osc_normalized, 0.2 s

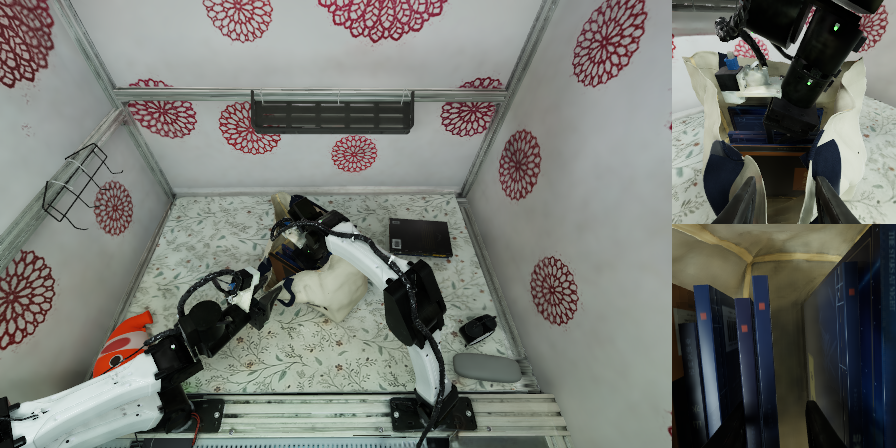R 367 10 135, 27 27 -92, 76 -65 4, 40. L 235 85 219, 80 -57 -17, -58 -82 -1, 43. Camera -127 -68 881, 64 -1 -77, -1 -100 0

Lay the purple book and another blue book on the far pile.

[0.000, 0.000, -0.006, 0.000, 0.000, 0.000, 0.14, 0.000, 0.000, 0.000, 0.000, 0.000, 0.000, 1.00]
